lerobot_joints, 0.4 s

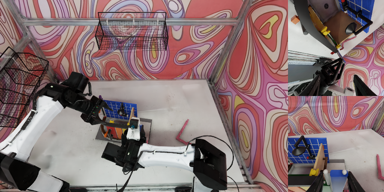R joints 75 96 67 -42 74 70, 246 -34 204, 95 -18 -26, -18 -98 0, 37. L joints -20 88 94 -76 35 -74, 268 101 270, 6 -63 -77, 73 -50 47, 54. Camera -120 -59 872, 64 -1 -77, -1 -100 0
{"right_j1.pos": 74.7, "right_j2.pos": 95.8, "right_j3.pos": 66.7, "right_j4.pos": -42.2, "right_j5.pos": 73.9, "right_j6.pos": 70.1, "right_grip.pos": 44, "left_j1.pos": -20.2, "left_j2.pos": 88.4, "left_j3.pos": 93.5, "left_j4.pos": -76.1, "left_j5.pos": 35.1, "left_j6.pos": -73.8, "left_grip.pos": 63}

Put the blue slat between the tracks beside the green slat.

{"right_j1.pos": 74.5, "right_j2.pos": 97.0, "right_j3.pos": 64.7, "right_j4.pos": -38.3, "right_j5.pos": 74.1, "right_j6.pos": 69.4, "right_grip.pos": 42, "left_j1.pos": -20.2, "left_j2.pos": 88.4, "left_j3.pos": 93.5, "left_j4.pos": -76.1, "left_j5.pos": 35.1, "left_j6.pos": -73.8, "left_grip.pos": 63}
